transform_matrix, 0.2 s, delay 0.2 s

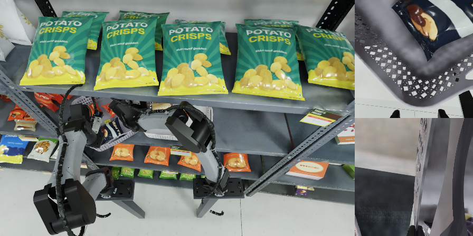R 379 108 164, 94 -8 -34, -4 -99 14, 3. L 181 301 116, 29 21 -93, -16 -95 -26, 35. Camera -197 -61 865, 55 0 -84, -1 -100 -1
right matrix: 0.344 -0.036 0.938 0.379 0.123 -0.989 -0.083 0.108 0.931 0.144 -0.335 0.164; gripper: 0.003
left matrix: 0.945 -0.160 0.287 0.181 -0.225 -0.952 0.209 0.301 0.239 -0.262 -0.935 0.116; gripper: 0.035

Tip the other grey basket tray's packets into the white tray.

right matrix: 0.105 -0.106 0.989 0.404 0.107 -0.987 -0.117 0.104 0.989 0.118 -0.093 0.189; gripper: 0.000
left matrix: 0.944 -0.160 0.287 0.181 -0.225 -0.952 0.209 0.302 0.239 -0.262 -0.935 0.116; gripper: 0.036
